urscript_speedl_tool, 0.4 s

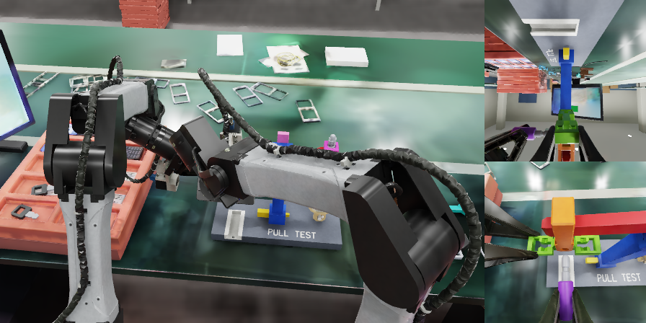R -20 556 591, 8 69 72, 99 1 -12, 13. L -58 573 658, 85 51 -11, 12 2 99, 24. Camera 730, 0 64 76, 100 0 0

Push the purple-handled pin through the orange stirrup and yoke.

speedl(in_tool([0.000, 0.000, 0.000, 0.00, 0.00, 0.00]), a=5) # right
rq_move(255) # right
speedl(in_tool([0.000, 0.000, 0.000, 0.00, 0.00, 0.00]), a=5) # left
rq_move(255) # left
